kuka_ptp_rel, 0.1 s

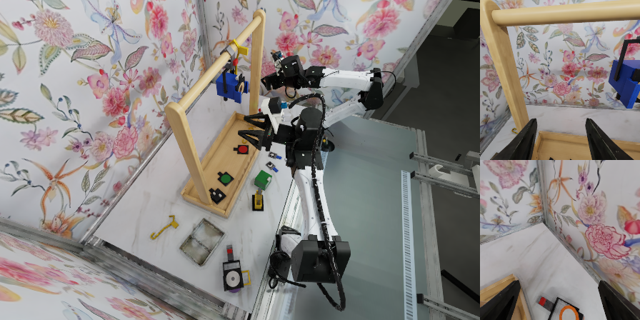R joints 3 53 47 -23 35 16, 302 -386 271, 74 -54 -40, -57 -82 4, 93. L joints -70 65 63 6 -76 5, 244 105 430, 99 10 3, 10 -99 -1, 60. Camera 92 508 883, 22 -52 -83, -92 -38 -1

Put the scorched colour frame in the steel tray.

L: PTP_REL {A1 -0.60, A2 1.81, A3 2.60, A4 -1.88, A5 -0.07, A6 -0.91}
L: GRIP(54.3)
